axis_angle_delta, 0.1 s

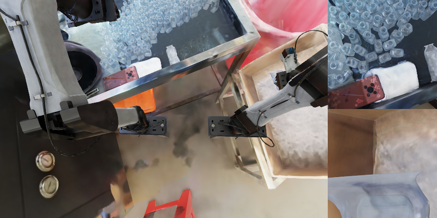R 202 -391 -29, 30 3 -95, 18 -98 3, 37. L 279 234 321, 47 -2 -88, 1 -100 2, 92. Camera -74 -16 669, 21 17 -96, 3 -99 -17

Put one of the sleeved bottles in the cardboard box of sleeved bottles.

right position: 0.1 0.9 -3.9; rotation: 0.76 -0.31 0.57 3.8; gripper: 2.5
left position: 0.0 0.0 0.0
